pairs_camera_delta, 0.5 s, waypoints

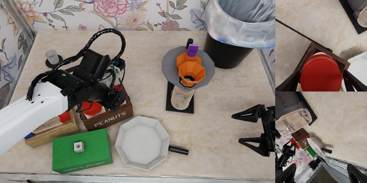R 319 117 606, -71 7 70, 37 88 29, 92. L -82 8 665, 32 8 94, 81 50 -32, 79. Camera 710, -2 -51 -86

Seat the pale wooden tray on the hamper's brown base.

R: position x=+0 y=+0 z=+0 rotation rx=-0.1 ry=+0.0 rz=+0.0 grip=+1 | L: position x=-24 y=-11 z=-56 rotation rx=-0.1 ry=-1.6 rz=-2.4 grip=-1
